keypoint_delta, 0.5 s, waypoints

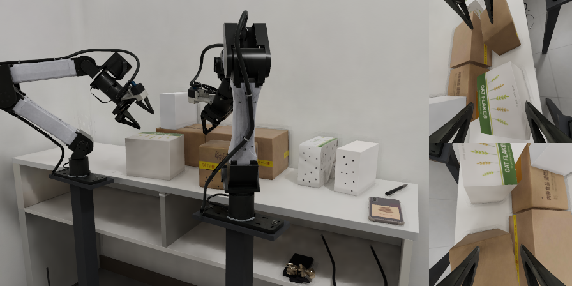R -12 185 1162, -35 80 50, 47 -31 83, 61. L -235 165 1207, 72 70 3, -46 50 -73, 77. Camera 370, 0 20 98, 100 0 0

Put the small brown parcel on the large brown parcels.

R643495426475463532473497484 L651485432496510553460510559
